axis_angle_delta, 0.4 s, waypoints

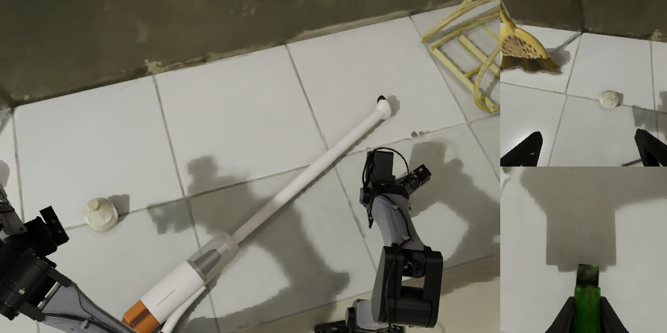R 280 -371 65, 19 -52 -83, -93 -37 2, 24. L 241 400 369, 70 23 -67, 32 -95 0, 92. Camera -104 52 1204, 43 -7 -90, -16 -99 0

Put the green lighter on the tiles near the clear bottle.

right position: -0.8 16.8 7.6; rotation: -0.01 -0.03 1.00 30.1; gripper: 1.8
left position: 0.0 0.0 0.0
